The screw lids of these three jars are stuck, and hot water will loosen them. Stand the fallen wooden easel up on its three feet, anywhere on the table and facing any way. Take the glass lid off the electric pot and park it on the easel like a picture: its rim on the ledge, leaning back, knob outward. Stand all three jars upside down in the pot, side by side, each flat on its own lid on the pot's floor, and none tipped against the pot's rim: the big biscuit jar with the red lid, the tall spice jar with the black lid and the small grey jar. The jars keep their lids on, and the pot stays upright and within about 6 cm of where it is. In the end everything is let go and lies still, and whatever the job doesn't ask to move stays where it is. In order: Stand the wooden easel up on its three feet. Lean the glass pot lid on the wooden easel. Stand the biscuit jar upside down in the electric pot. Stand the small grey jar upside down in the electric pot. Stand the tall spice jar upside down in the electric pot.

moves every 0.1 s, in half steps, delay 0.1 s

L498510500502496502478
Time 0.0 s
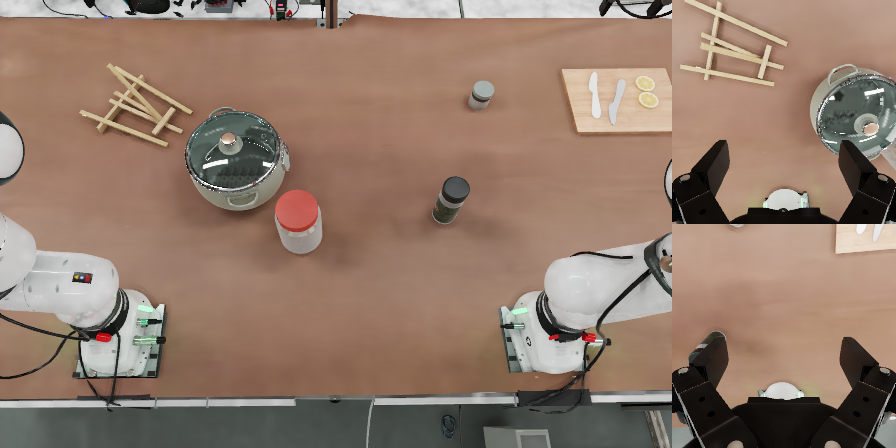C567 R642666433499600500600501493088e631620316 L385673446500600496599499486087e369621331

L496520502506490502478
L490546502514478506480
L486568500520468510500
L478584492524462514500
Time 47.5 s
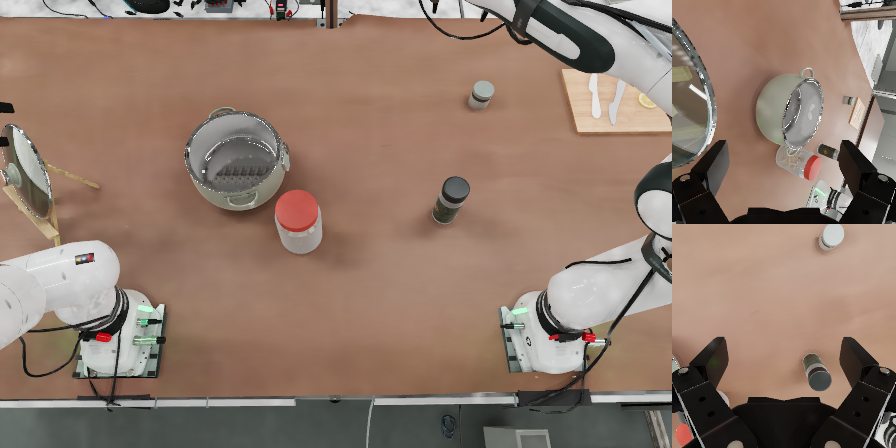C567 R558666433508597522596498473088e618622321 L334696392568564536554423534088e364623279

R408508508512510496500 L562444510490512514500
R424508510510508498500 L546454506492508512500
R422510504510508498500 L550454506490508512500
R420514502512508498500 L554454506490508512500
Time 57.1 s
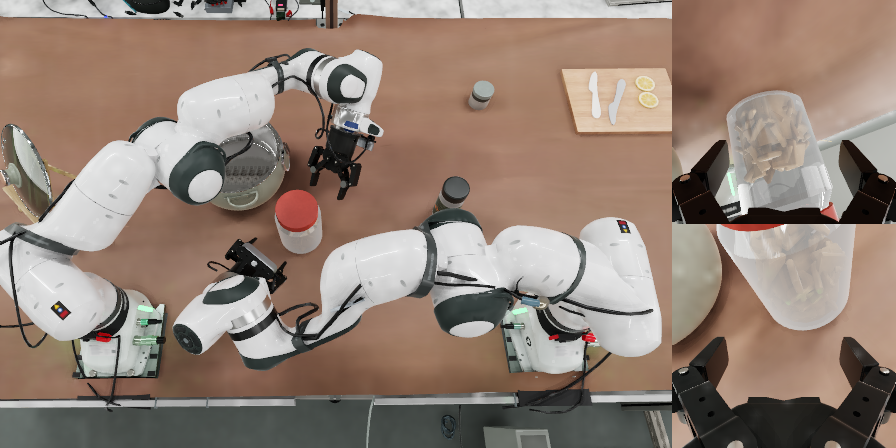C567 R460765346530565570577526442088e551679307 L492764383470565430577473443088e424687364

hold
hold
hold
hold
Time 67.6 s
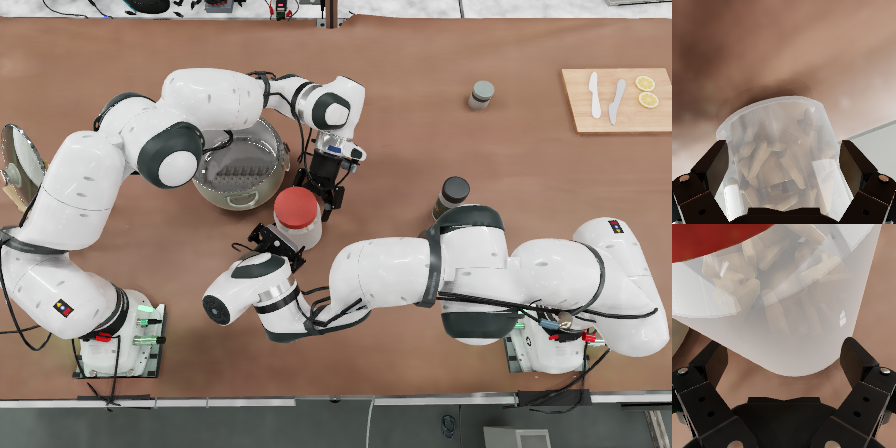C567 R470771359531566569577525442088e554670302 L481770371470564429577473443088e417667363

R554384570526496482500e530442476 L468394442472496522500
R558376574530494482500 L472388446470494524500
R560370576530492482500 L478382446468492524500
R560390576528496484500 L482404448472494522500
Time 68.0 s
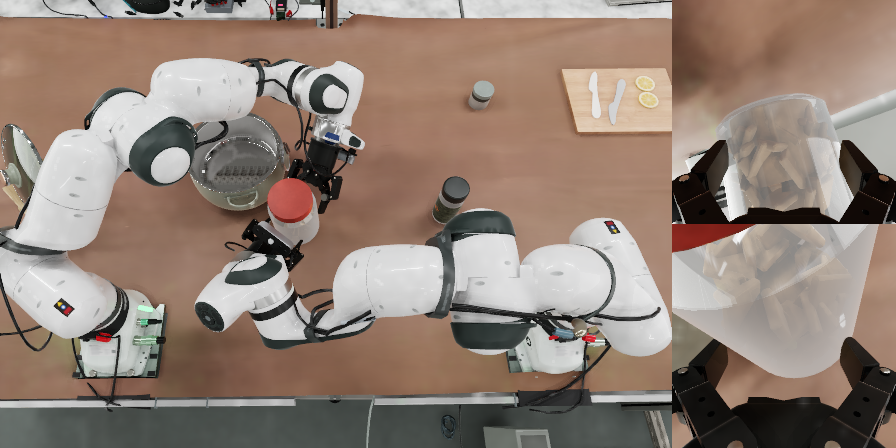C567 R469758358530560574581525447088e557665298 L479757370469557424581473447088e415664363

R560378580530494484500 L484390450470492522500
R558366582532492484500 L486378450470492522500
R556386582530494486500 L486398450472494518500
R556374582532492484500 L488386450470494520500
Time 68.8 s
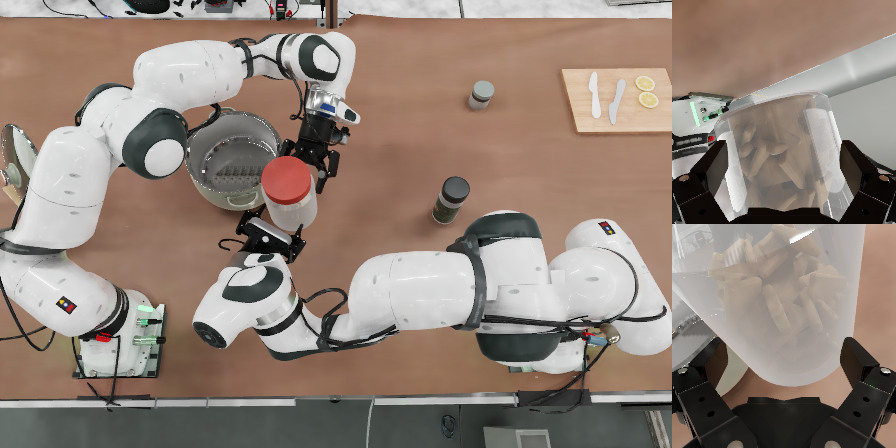C567 R470734359526547585588525459088e562657294 L477733371474543414588474460088e411662365

R502384614540486486500 L448394476460490518500
R506406610534490488500 L456414474466494514500
R492410618536490490500 L446420480464494514500
R478410622538488492500 L434420482462494514500
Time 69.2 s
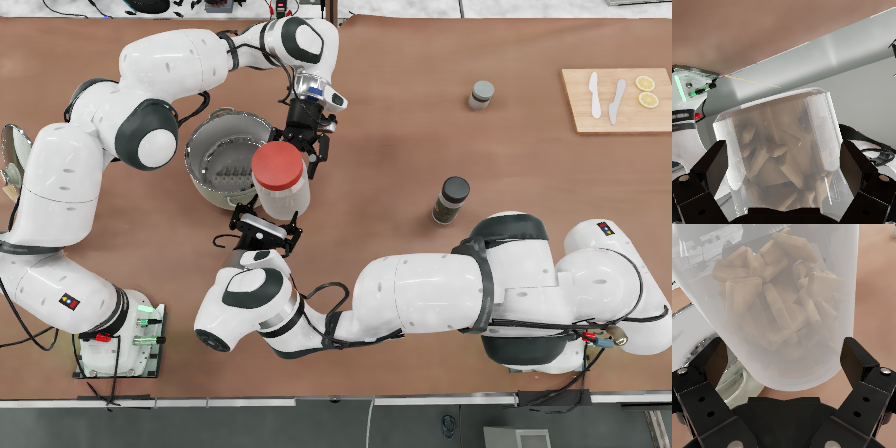C567 R467726362522537590591525468088e563656293 L473725374480534408591473470088e407662368

R460406628542488492500 L420412490458496516500
R470422620536492494500 L434426482464500514500
R462422620538494494500 L430426484464502512500
R456422620540492494500 L426424486462504512500
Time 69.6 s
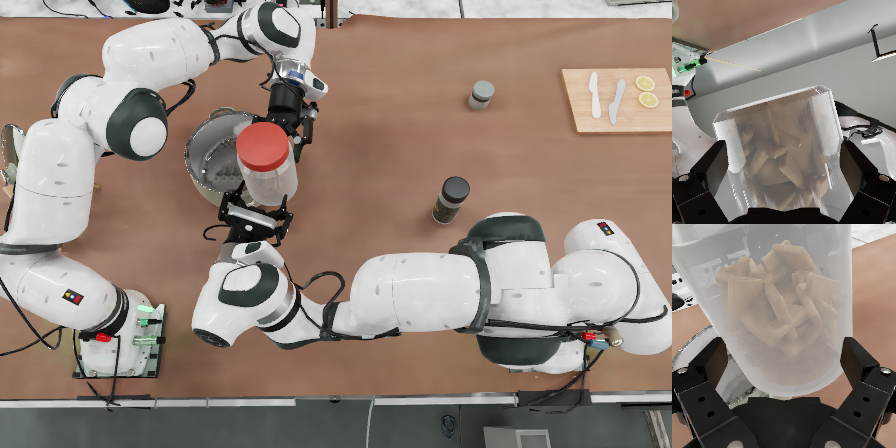C567 R460717368515527595594525478088e561658293 L464717380487523403594473481088e400662372

R444414626544492494500 L418416492458504512500
R460426618538494496500 L436430486464506510500
R458428622536494498500 L438432490464506508500
R454428622536494498500 L438430492464506508500
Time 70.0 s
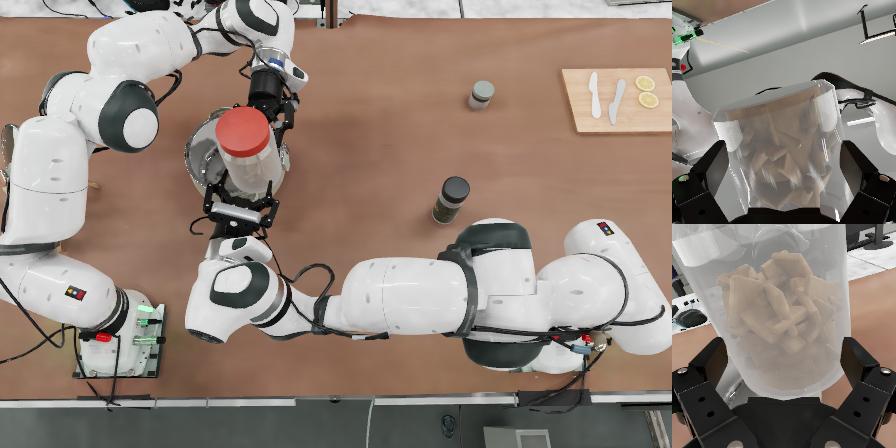C567 R452710372511514598596524486088e558664293 L454710385491512401596473488088e395662374

R460432620534494500500 L446434490464506508500
R466438618530496500500 L454442490468506506500
R480452610524498500500 L472456482474510504500
R492462602518500500500 L486466472478512504500
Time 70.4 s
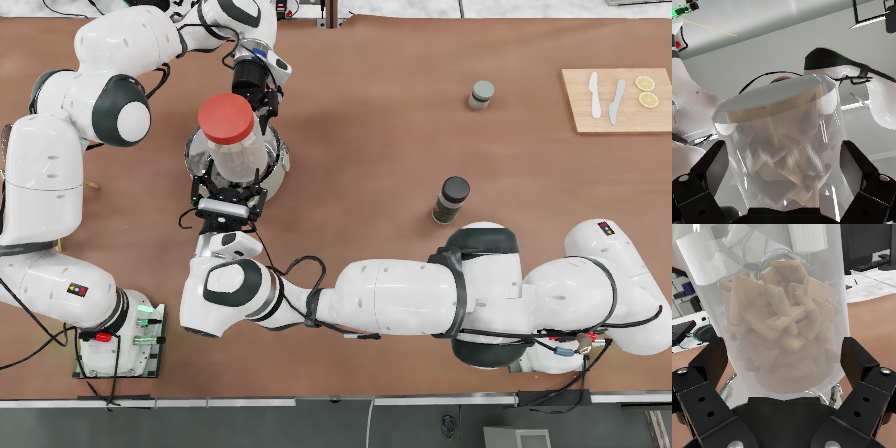C567 R447705375508506600596525491088e556668294 L447705388494505400596473493088e392662376

R500468596514500502500 L494472468480514504500
R504470594514500502500 L498472466482514504500
R504470594514500502500 L500472466484514504500
R504470594514500502500 L500472466484514504500
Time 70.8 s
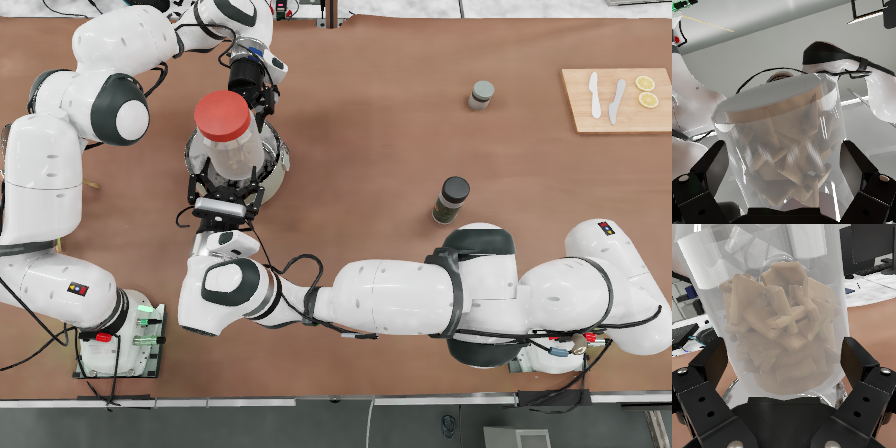C567 R445705376507505600597525492088e555670294 L446704388494503400596473494088e391662376

R504470594514500502500 L500472466484514504500
R504470594514500502500 L500472466484514504500
R504470594512500486500 L500472466482514488500
R504470594510500470500 L500474466480514472500
R504470594508500440500 L500474466478514442500
R504470594506500418500 L500474466478514420500
R504472594504498392500 L500476466476512394500
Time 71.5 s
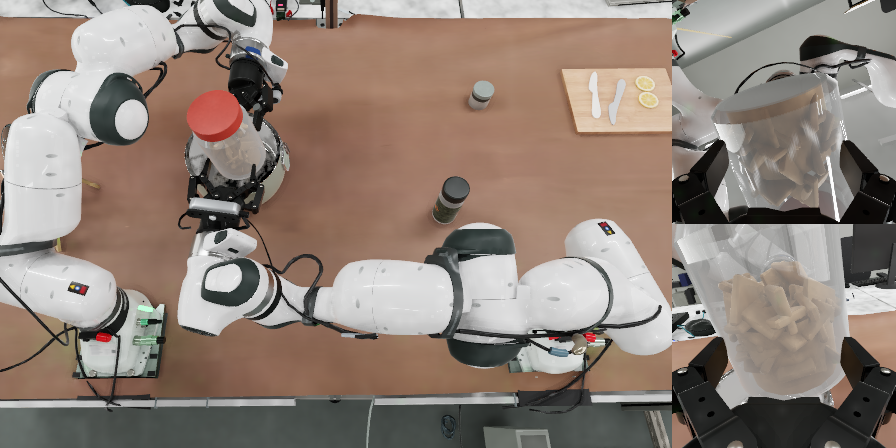C567 R446704376508504600600500492088e555670294 L446704388494501400587451495088e390663377

R504476594502498374500 L500480466476512376500
R502480594500498364500 L500484466478512364500
R502482592498498360500 L500486464480512360500
R502484590497498358500 L500486462479512358500
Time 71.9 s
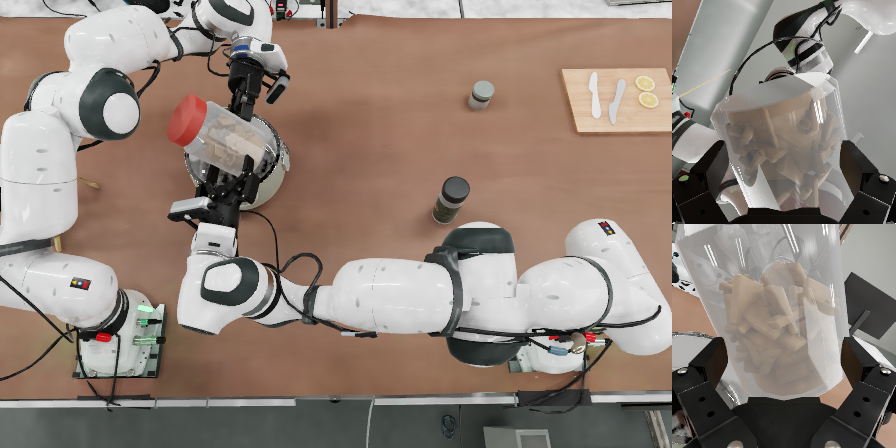C567 R446703377509502600577437495088e555670295 L446703389495499400536407499088e386665379

R500484590495496356500 L500488462479510358500
R500484590495496356500 L498488460481510358500
R500486590493496356500 L498488462481510356500
R500486590493498356500 L500486462481510356500
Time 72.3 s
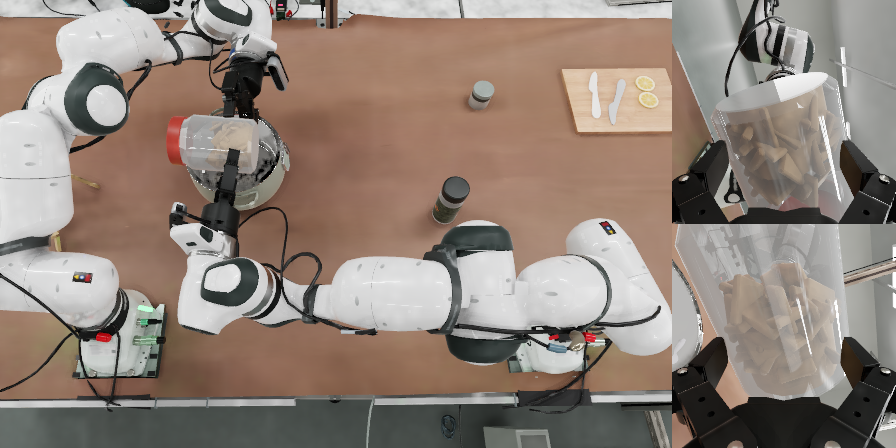C567 R446703377509501600512401500088e555670296 L446703389495498400462408504088e381668382

R502486590491498356500 L502486462483510356500
R504486590491498358500 L502486462483508356500
R504488590491500358500 L502488462483506356500
R506488592492500368500 L504488464484506368500
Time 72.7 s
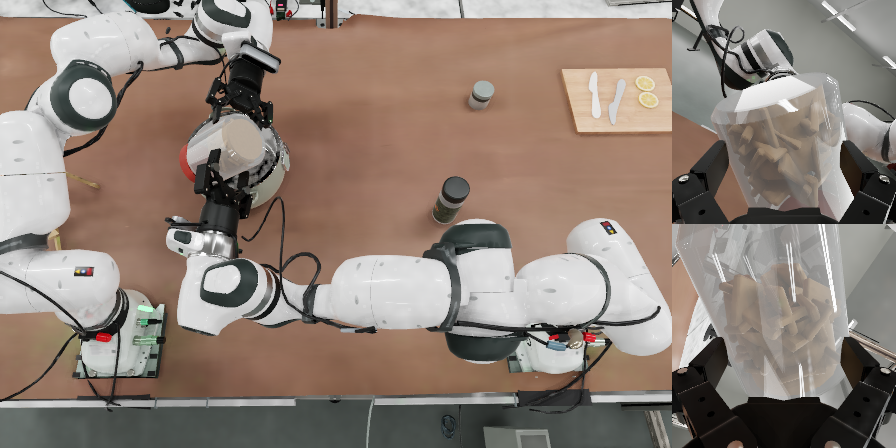C567 R445703376508500600448415505088e555670296 L446703389493497400413451507088e376671384

R508486594494500380500 L504486466486506378500
R508486594496500404500 L506484466488506402500
R510486594498500424500 L506484466490506422500
R504492600498494454500 L500490472496504452500
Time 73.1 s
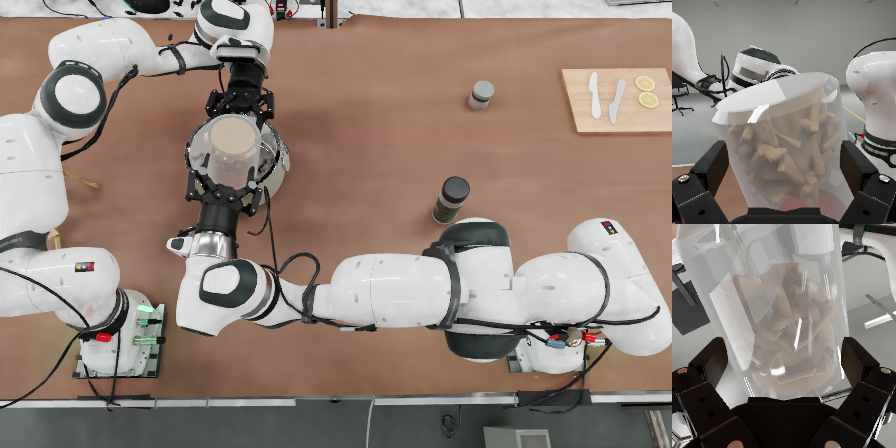C567 R445703376508501600409460508088e555670297 L445703388492496400401509507088e372676386

R498500606498490476500 L492498476502500472500
R482516622492478488500 L476514490510490486500
R468530634488468494500 L462528500514482492500
R457538644484458496500 L452536510520472494500
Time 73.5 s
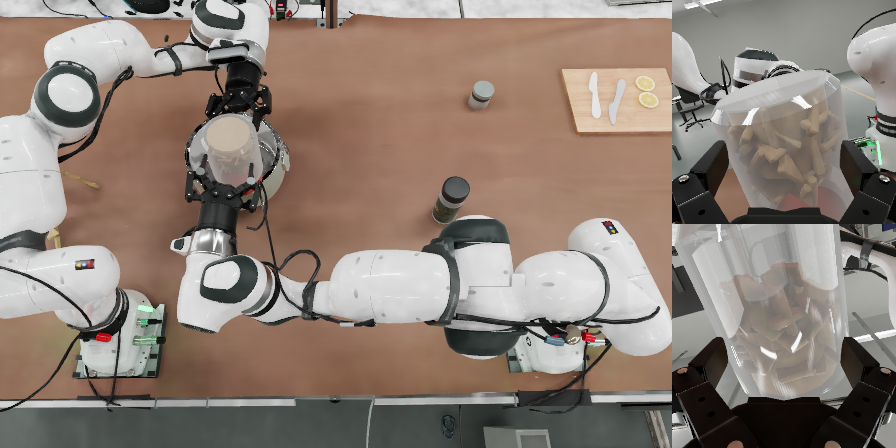C567 R442706379503504600404474504088e555669299 L443707392499499400403523501088e366677386

R453538646480452498500 L448538512524468496500
R466524626484460500500e530440576 L466522492520478498500
R466514622484460502500e530444580 L470508488522482502500
R468506614482462502500 L474500482522486504500
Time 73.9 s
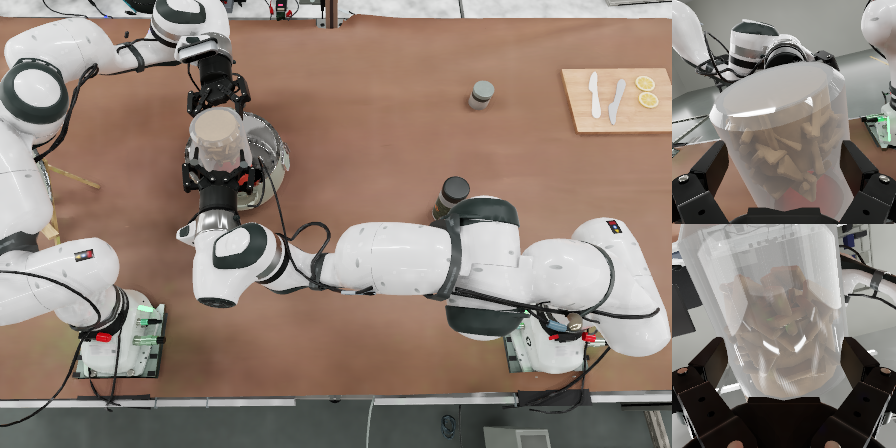C567 R435711388488512598403476491088e556665305 L434713401518507402404525484089e354674384

R470502608484464504500 L480496476520490504500
R472494606488466502500 L482490474516492502500
R478490600492470502500 L488486470512494500500
R482486596494476502500 L496484466510498500500
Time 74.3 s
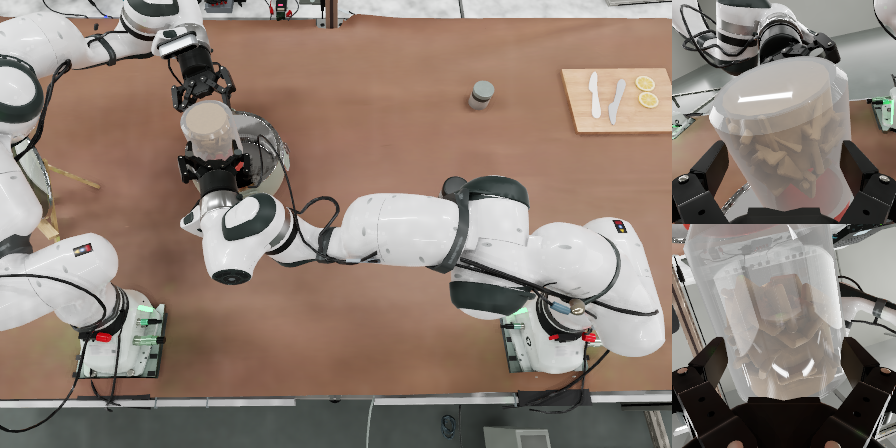C567 R429714394473522594406475479088e558661311 L427715407530518406406524475089e346669381

R488484592496480502500 L502484462508500500500
R492482588498484502500 L508484458506502498500
R494480584500486502500 L512482454504506498500
R494478582500488502500 L512480454502506498500
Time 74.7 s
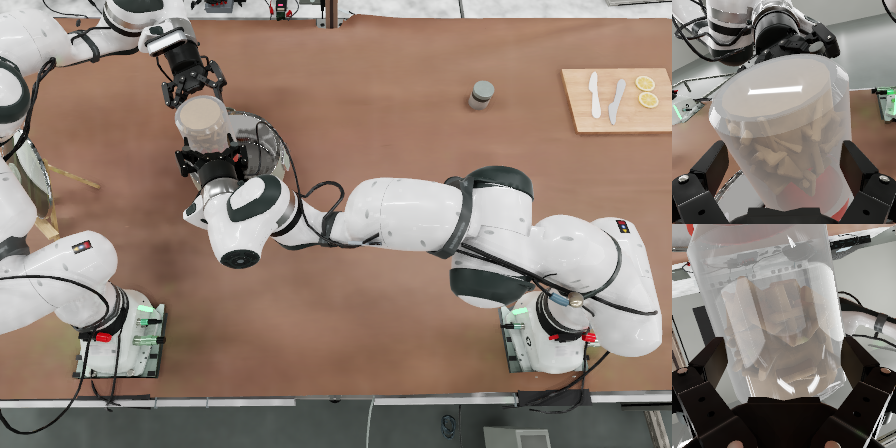C567 R426715398466526590407474473088e559660315 L424716410536523409408524470089e343665378

R494478582500488502500 L512480454502506498500
R492476582500488502500 L512480456502506500500
R492476580500490504500 L512478454502506500500
R496474576502492504500 L514478450500508500500
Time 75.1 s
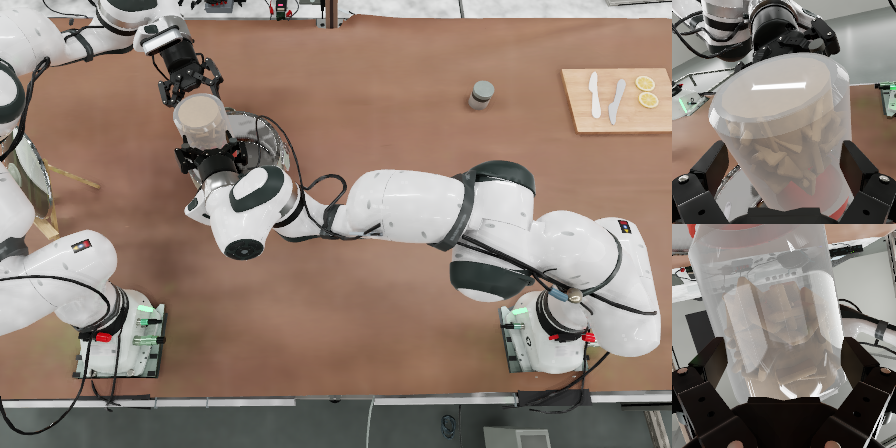C567 R425715400463529588408475469088e560660317 L422716412539525411409525467089e341664377

R498474572504494504500 L518478446500510498500
R500476568504496504500 L520478442498512498500
R500476568504496504500 L522478440498514498500
R500474568504496504500 L522478440498514498500
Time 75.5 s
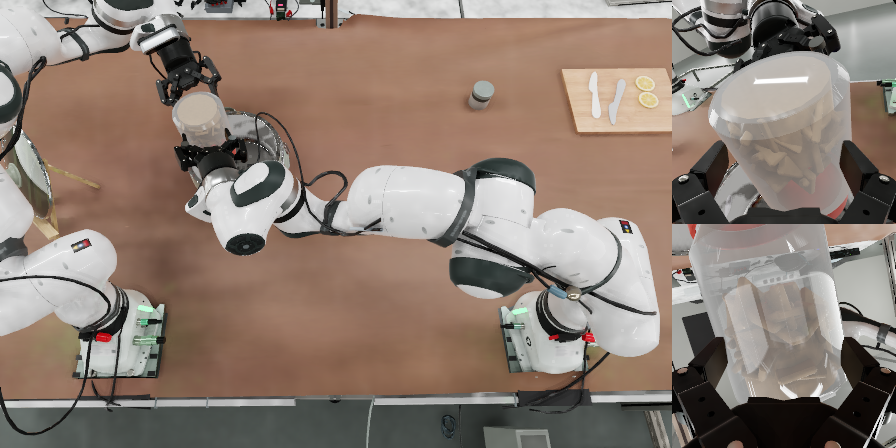C567 R425715400462530587408475469088e560660318 L421716413540526412409525466089e341663377

R500474568506496504500 L522478440498514498500
R500474568506496506500 L522476440498514498500
R500474568506496506500 L522476440498514498500
R500482568504496504500 L522484442498512498500
R500488568504496504500 L520490442498512498500
R498506566500494504500 L520508442502512500500
R498522566496494502500 L518524444506510502500
R496536564492492500500 L516540446510508502500
R494546562490492500500 L514548446512508504500
